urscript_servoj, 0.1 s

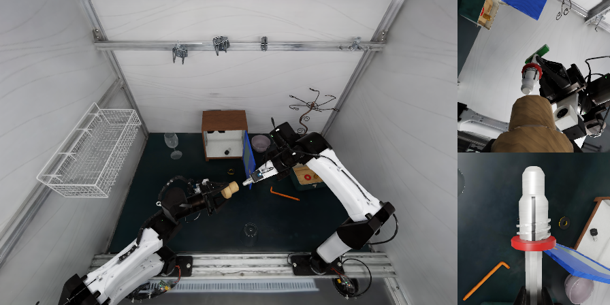R joints 33 93 108 -82 -12 -89, 272 -83 280, 21 38 -90, 78 49 38, 12. L joints -36 43 25 18 31 -115, 193 64 278, 40 -92 0, 39 17 90, 54. Camera -130 65 883, 64 -1 -77, -1 -100 1
servoj([0.5796, 1.6293, 1.8814, -1.4332, -0.2131, -1.5464]) # right
rq_move(224) # right
servoj([-0.6211, 0.7581, 0.4363, 0.3129, 0.5451, -2.0085]) # left
rq_move(110) # left

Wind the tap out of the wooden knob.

servoj([0.3566, 1.6686, 1.8092, -1.4724, -0.1954, -1.6710]) # right
rq_move(255) # right
servoj([-0.6074, 0.7471, 0.4404, 0.3028, 0.5060, -2.0058]) # left
rq_move(221) # left
